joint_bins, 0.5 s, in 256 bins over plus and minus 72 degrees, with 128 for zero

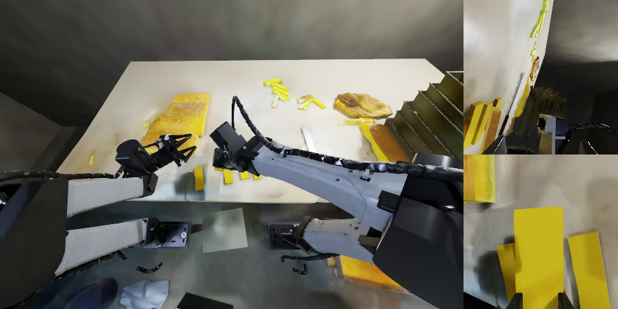R joints 46 92 57 -25 -5 51, 257 38 93, 28 42 -86, 0 -90 -44, 28. L joints 7 85 15 58 56 -95, 314 147 149, 64 -76 -12, 27 8 96, 58. Camera 45 -15 571, 46 1 -89, 0 -100 -1

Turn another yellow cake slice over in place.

99 141 97 213 76 184 56 116 139 133 140 123 125 163
